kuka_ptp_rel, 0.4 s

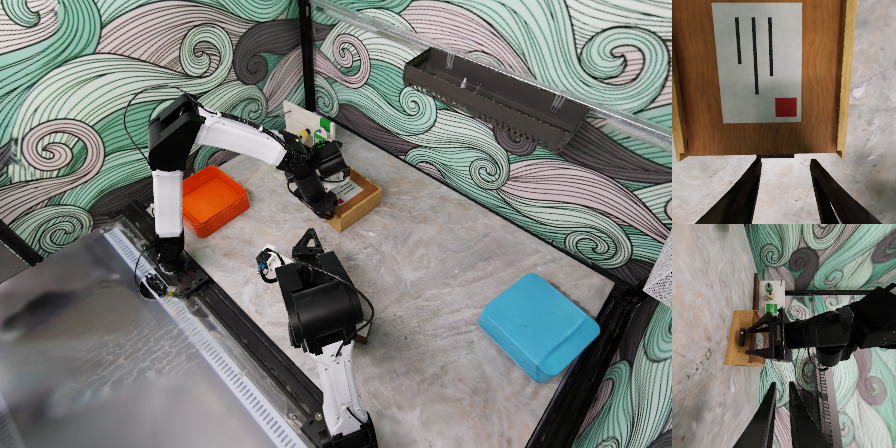R joints 64 113 27 86 22 -89, 249 52 138, 75 66 1, -1 -1 100, 15. L joints -26 108 73 -39 -6 -22, 368 132 65, 30 -4 -95, -8 -100 2, 53. Camera -96 -360 821, 46 44 -77, 69 -72 0

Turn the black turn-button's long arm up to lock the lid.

R: GRIP(15.2)
L: PTP_REL {A1 -0.31, A2 -0.13, A3 -0.16, A4 0.12, A5 -0.02, A6 -0.23}
L: GRIP(54.0)
